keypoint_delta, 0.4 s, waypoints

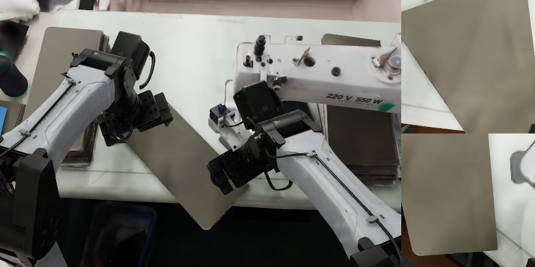R 68 727 259, -27 96 11, 81 16 57, 95. L -120 730 346, 15 99 5, 92 -16 35, 95. Camera 822, 0 91 42, 100 0 0

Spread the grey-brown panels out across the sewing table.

R497539497501500499501500498 L497535498500501498500501498
